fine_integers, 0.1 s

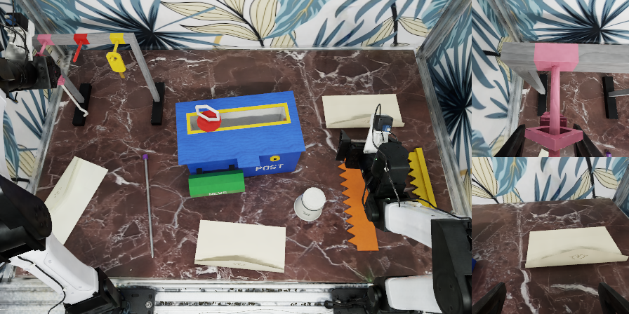R 391 -300 100, 92 -2 -39, -4 -100 -4, 95. L 488 447 244, 64 3 -76, 3 -100 -1, 51. Camera 3 1 867, 40 2 -92, 0 -100 -2
39057,-30032,10031,-26094,847,-17192,9540,48787,44674,24405,-29286,-414,-10687,5068

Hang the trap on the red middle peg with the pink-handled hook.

39059,-30032,10035,-26093,848,-17194,9540,49412,44382,23110,-29412,-82,-10876,5018
